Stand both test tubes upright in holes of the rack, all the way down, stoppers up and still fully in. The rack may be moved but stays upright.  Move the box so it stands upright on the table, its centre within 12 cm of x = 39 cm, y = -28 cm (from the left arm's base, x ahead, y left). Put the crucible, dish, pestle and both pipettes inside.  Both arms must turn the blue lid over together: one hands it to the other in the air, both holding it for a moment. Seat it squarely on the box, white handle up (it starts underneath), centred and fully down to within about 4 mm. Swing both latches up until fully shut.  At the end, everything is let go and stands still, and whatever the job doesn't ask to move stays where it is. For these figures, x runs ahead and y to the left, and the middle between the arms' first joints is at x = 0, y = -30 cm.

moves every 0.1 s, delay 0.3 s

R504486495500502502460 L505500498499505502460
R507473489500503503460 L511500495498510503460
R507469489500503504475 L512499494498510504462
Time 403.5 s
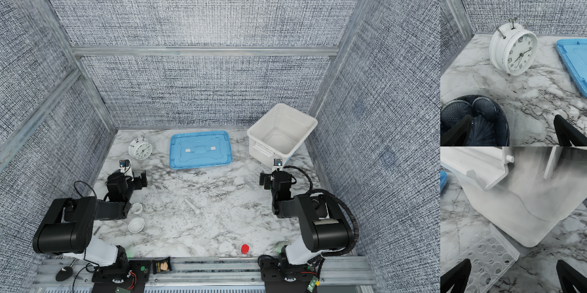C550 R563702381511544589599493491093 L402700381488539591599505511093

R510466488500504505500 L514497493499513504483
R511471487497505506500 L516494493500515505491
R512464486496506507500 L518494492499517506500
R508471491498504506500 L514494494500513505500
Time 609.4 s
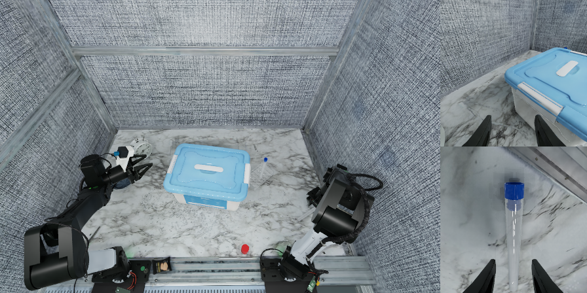C550 R602715340495600496550499413039 L431665372576514564564504423049

R502508502
R502506502
R502503502
R502503501
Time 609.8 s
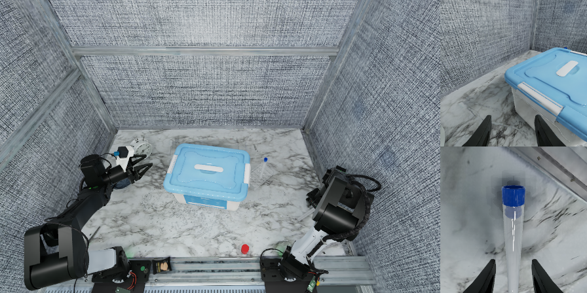C550 R602718340495600496550499413039 L431665372576514564564504423049

R501503501
R501503501
R501503501
R501503500
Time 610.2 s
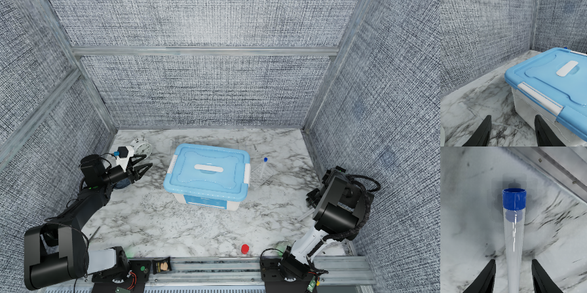C550 R603718340495600496550499413039 L431665372576514564564504423049

R501502501
R501502500
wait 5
R500501500500500500461
R499501500500500500461
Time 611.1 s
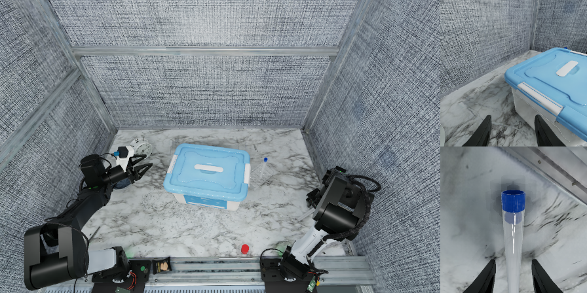C550 R603718340496600497549499413039 L431665372576514564564504423049

R499500500500500500482
R499500500500500500487
R499500500500500500487
R499500500500500500487
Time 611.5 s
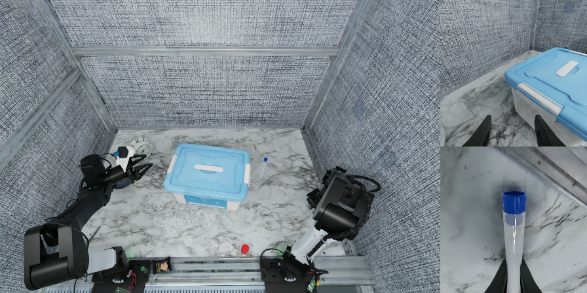C550 R603719340496600497549499413014 L431665372576514564564504423049

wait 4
R500485500
R500471500
R498450502502499499490
R498433507505497498490
R493437512511492497490
R486451513515487498490
R478468514517482500490
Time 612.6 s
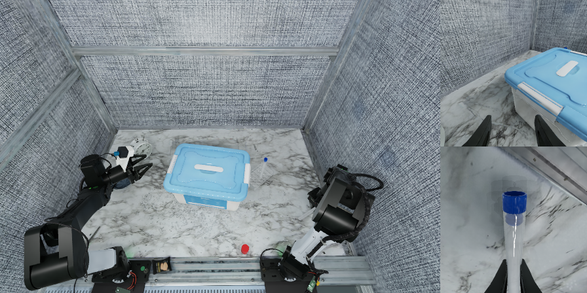C550 R603712340496600497549499413014 L431665372576514564564504423049

R477477518519480500490
R477481520520479499490
R480481526523478498490
R482478530525478497490
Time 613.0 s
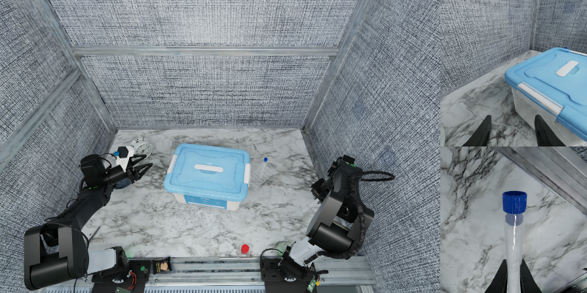C550 R601699343500600510556508418013 L431665372576514564564504423049

R483476532526478496490
R482476533527478496490
R482475533528478496490
R482473533529477495490
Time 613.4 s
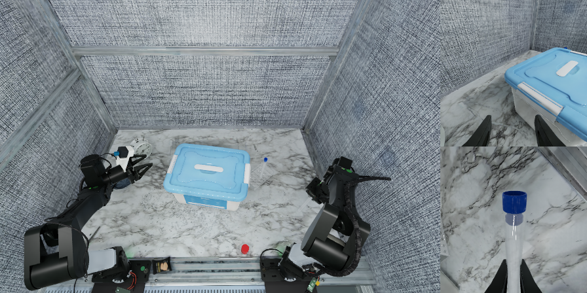C550 R595696347497597526569521431013 L431665372576514564564504423049

R482471534529477495490
R481470535530477495490
R481469536530477495490
R481468535530477494490
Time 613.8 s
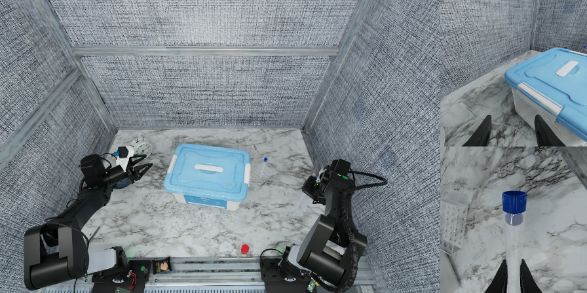C550 R590692352493590543580531448013 L431665372576514564564504423049

R480466535531477494490
R480464534532476494490
R479463533532476494490
R479462533533476493490
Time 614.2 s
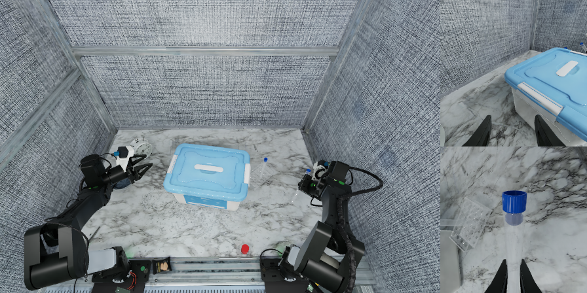C550 R585689358486580559587538469013 L431665372576514564564504423049

R478461532533476493490
R477460531534476493490
R477459530534477493490
R477461529533476493490
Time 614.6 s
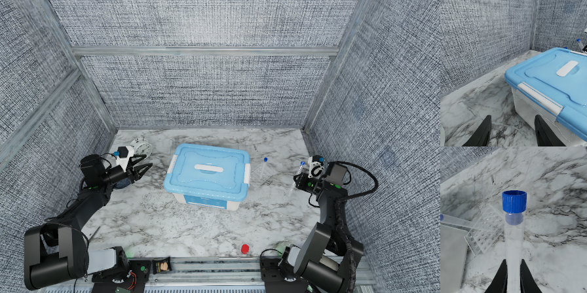C550 R580686364476566571591540493013 L431665372576514564564504423049

R477462528533476493490
R477461527533476493490
R476461525533477493490
R475460524533477493490
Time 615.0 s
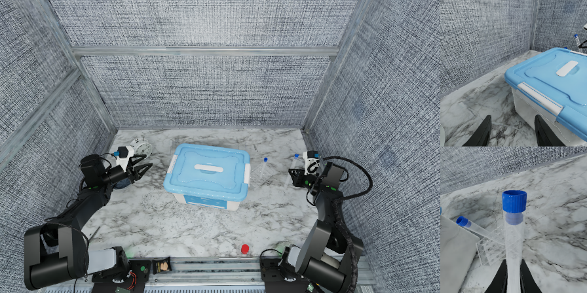C550 R576681369467552579592537514013 L431665372576514564564504423049

R475460522534477492490
R476460520534477492490
R476461519534477492490
R476470516533478493490
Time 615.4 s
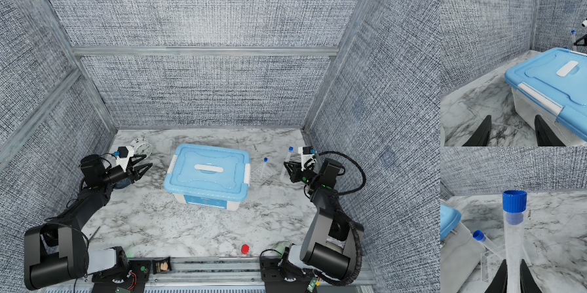C550 R570677377452533581587529539013 L431665372576514564564504423049

R477479515532479493490
R482489509526484494490
R487494503520489494490
R490495499516492495490
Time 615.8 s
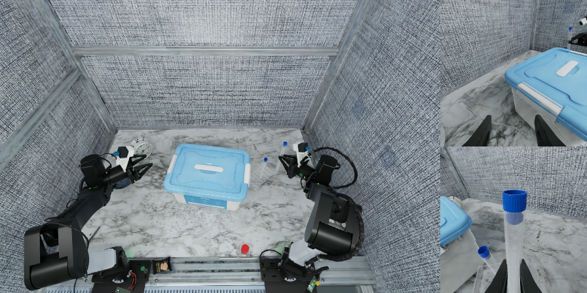C550 R565674383439517577579516559013 L431665372576514564564504423049

R492494499513494495490
R493496499511495496490
R494496499509496497490
R494497499508496497490
